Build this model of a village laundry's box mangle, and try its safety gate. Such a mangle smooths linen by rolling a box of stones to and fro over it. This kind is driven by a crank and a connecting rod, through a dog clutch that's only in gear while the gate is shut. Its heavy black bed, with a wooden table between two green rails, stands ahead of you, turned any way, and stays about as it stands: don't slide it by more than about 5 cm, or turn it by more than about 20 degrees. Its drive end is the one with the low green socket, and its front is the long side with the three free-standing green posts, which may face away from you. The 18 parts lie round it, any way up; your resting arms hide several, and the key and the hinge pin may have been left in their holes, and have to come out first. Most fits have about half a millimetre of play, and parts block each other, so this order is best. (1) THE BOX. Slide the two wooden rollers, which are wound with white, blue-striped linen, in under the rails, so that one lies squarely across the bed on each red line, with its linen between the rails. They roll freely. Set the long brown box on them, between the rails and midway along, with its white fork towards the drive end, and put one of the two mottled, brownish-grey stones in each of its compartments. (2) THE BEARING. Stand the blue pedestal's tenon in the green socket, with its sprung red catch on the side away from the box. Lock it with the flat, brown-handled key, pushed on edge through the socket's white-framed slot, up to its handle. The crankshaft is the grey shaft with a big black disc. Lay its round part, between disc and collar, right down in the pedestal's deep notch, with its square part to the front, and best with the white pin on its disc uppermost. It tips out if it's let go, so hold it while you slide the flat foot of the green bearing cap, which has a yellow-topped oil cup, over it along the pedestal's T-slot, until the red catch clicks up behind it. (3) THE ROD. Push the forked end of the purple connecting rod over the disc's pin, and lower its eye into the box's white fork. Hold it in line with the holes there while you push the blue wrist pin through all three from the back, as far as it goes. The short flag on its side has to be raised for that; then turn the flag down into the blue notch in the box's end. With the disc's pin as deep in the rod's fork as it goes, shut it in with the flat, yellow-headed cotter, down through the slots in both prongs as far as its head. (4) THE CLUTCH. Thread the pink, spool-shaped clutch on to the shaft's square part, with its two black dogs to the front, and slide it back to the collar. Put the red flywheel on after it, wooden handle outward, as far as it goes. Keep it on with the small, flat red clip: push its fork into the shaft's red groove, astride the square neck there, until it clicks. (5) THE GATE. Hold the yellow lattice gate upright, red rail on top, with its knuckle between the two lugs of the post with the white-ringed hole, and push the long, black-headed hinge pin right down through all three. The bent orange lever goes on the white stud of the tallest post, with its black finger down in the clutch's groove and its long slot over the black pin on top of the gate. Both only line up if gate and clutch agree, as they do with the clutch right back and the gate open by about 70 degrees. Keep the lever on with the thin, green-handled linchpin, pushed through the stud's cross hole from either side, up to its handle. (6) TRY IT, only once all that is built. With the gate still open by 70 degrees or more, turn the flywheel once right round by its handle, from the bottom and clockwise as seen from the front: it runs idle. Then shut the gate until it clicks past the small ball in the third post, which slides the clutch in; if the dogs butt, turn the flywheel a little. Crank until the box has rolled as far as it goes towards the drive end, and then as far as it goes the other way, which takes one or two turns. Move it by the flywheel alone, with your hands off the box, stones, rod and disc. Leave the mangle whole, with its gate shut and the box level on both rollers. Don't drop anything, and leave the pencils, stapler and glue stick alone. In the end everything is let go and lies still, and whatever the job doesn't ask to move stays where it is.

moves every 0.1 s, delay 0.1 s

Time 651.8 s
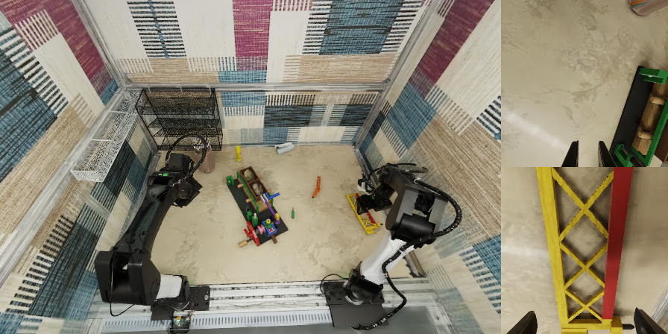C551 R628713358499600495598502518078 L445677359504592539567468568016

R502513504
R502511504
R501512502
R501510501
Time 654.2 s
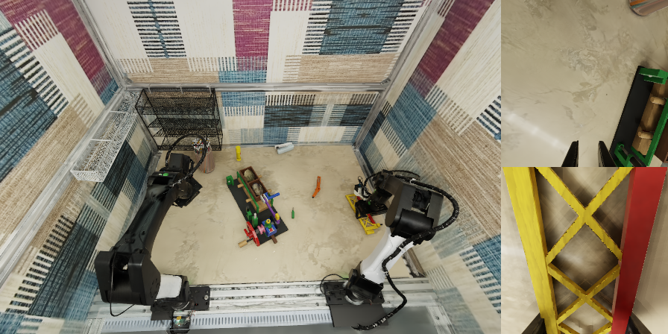C551 R627719356498600493598503518061 L445677359504592539567468568016

R501472501501500499490
R503470505503500498490
R503473506504500498490
R503477505504500498490
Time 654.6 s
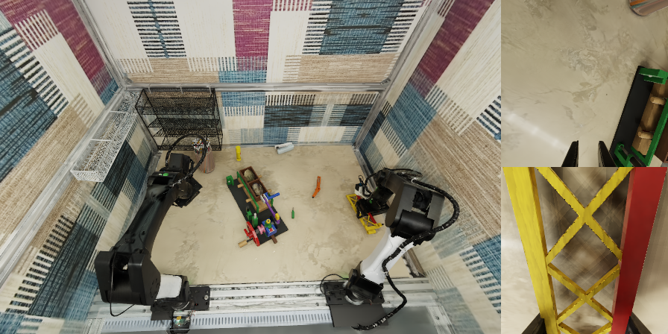C551 R627715356497600491598504518061 L445677359504592539567468568016

R502482503504500498490
R502484503503500498490
R502485503503500498490
R502485503503500498490
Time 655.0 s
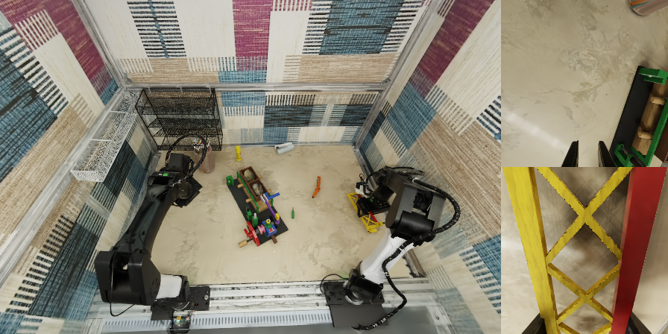C551 R627714356497600491598504518061 L445677359504592539567468568016

R503486504503500498490
R503490504503500499490
R502496502
hold
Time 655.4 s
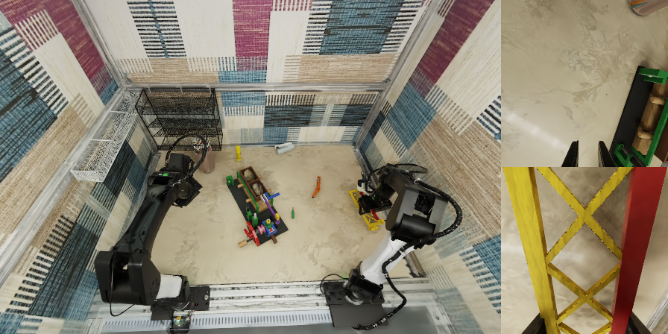C551 R628710357499600495598502518061 L445677359504592539567468568016

R500502499
hold
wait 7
R494493498499498499490 L507497495498508499514
R489484496498496499490 L515493491497516497514
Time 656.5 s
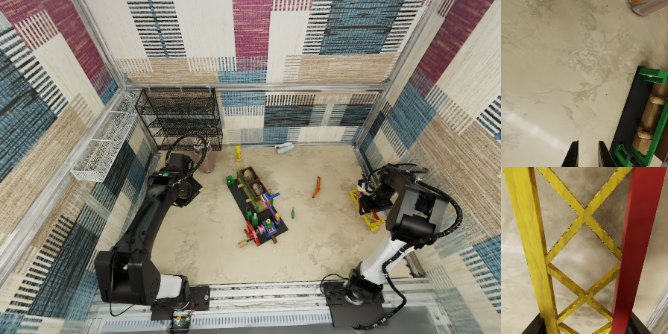C551 R628710357499600495598502519061 L445677359504592539567469568019

R480474494500493497490 L521488487496522496508
R473464494502489494490 L525483486497526495500
R478470496502491494490 L520485490498521496500
R475475491501489494490 L519486489499520496500
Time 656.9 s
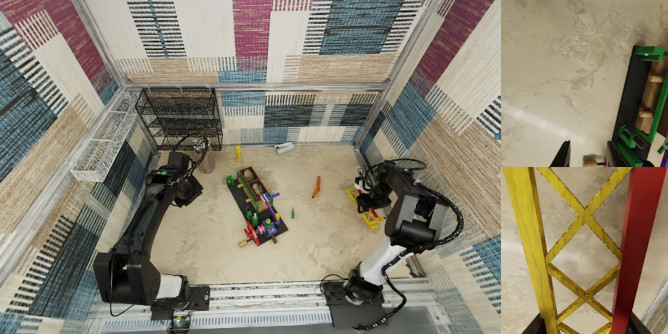C551 R621701357503600499596498527061 L449673356514593534577468555030

R473481488501488494490 L520485488499520495500
R474483487501488494490 L519484489499519495500
R469479489503486493490 L521480488500521494500
R469478489505485492490 L523479487501522494500
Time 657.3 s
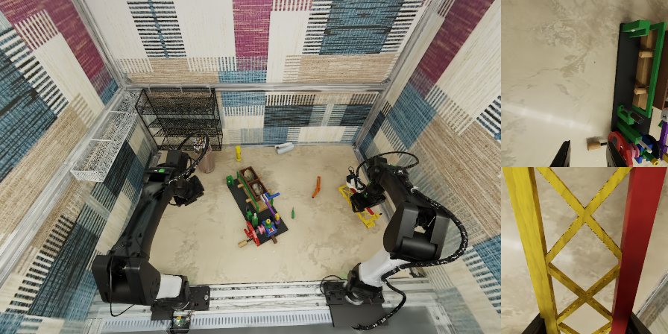C551 R612695355507600503592492539061 L453669353523592531583465543030

R475485489503488493490 L520484488500519495500
R473486490504486493490 L522482486501521494500
R472486492506485492490 L524479484501523493500
R468486494508482491490 L526475482503526491500
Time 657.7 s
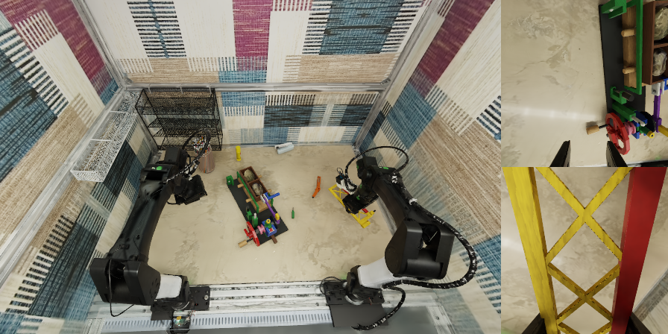C551 R602689352512599509584485552061 L457665350532591528588460527030

R464483497510480491490 L528472481504527490500
R466483502511481492490 L528474481504528490500
R467485504512482492490 L529473481504528489500
R466486505512482493490 L530475483505528489500
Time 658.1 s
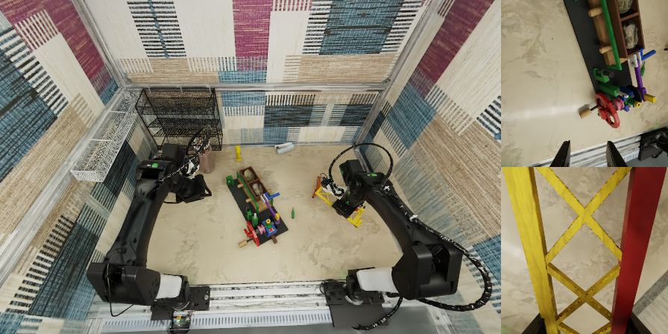C551 R590685351514597520570476567061 L463658347543587524588454508030

R465485505513482493490 L530479486504528489500
R463483506514482494490 L532485491504527488500
R462482505515483495490 L533487495504527488500
R462482504516483497490 L535491499504527487500
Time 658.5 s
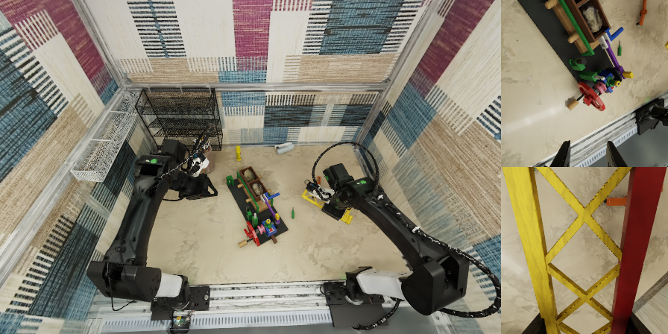C551 R575680350512593535550464579061 L470652344557581516582446482030

R461482504516483498490 L536492502504527487500
R473486506513489499490 L528494502503520489500
R471486508514490499490 L528496503502519489500
R467486508515489500490 L529497503503519488500
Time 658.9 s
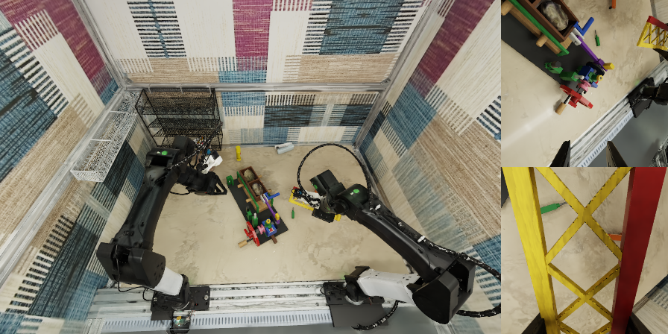C551 R565676349506589545536456582061 L477652346565576506572441465030

R469487508514490501490 L527496503502518489500
R464487508514489503490 L529499504502518488500
R462487510514489503490 L529498504503518487500
R462487510514490503490 L529498503503517487500
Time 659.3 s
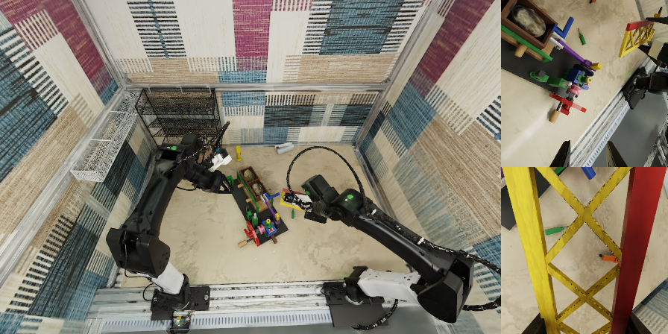C551 R554673349498584554524448582061 L484653348571571497562436453030

R456489509514489504490 L530499504503517487500
R454492510514489504490 L531499506503517486500
R454494509513489504490 L531498506504516486500
R458495507511491504490 L531500505503515486500
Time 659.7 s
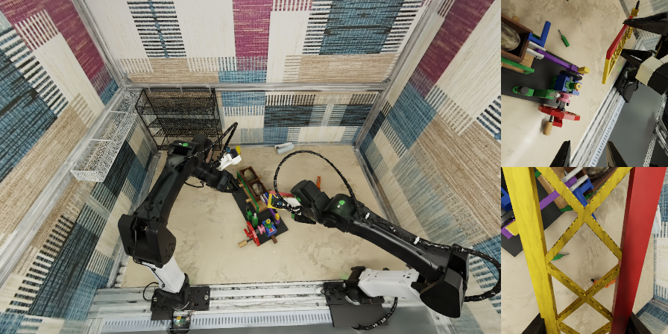C551 R541672348487579560513442580061 L491655350575565487549433444030

R463494506510493504490 L530500503503513486500
R468494505509494504490 L528500503502512487500
R473495505509495504490 L525499503502510488500
R478495506508497504490 L520498503501508490500
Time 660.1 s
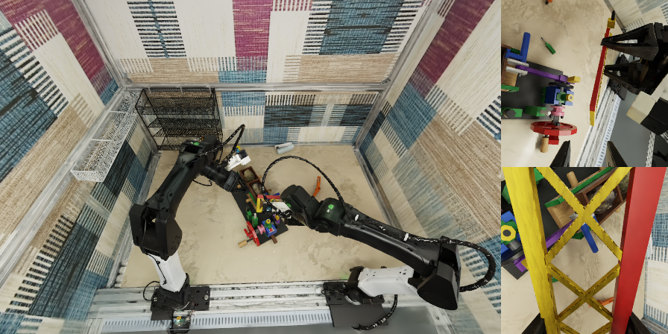C551 R533672348481576562507438578061 L496657350578560481539431439030

R483496505506499503490 L518498502501507491500
R485497504505499502490 L516498500500506492500
R487498503505499502490 L516500499499505493500
R487497503505499502490 L515501499498505494500
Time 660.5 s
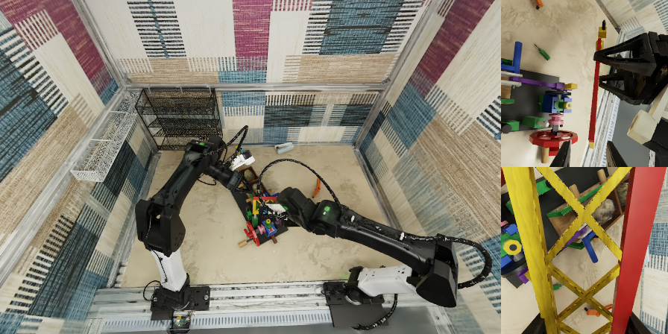C551 R529673347479575563504437577061 L500658351579557478533431436030

R487498503504499502490 L515503499497505494500
R487499503504500502490 L515504499497504494500
R489498503504500502490 L513501499498503495500
R491497504504501503490 L510498498498503495500
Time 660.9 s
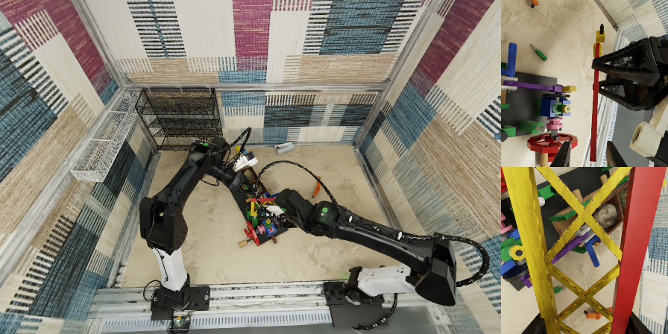C551 R528673346478575562502437577061 L502660351579556477530430435030

R492495505504501503490 L508498497497502495500
R493496506504502503490 L507498498497502495500
R493496505504502503490 L507498497497502495500
R493496505504501503490 L507498497497502496500
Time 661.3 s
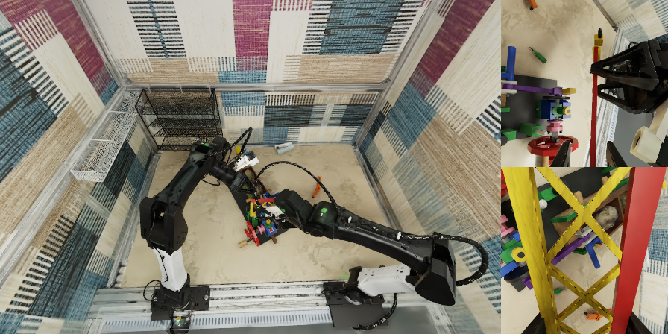C551 R527673346478575563502436577061 L502660351580556476530430435030

R494497504503501503490 L506499498497502496500
R496498503 L505500499498502497500
R498499502 L503499499
L501498499
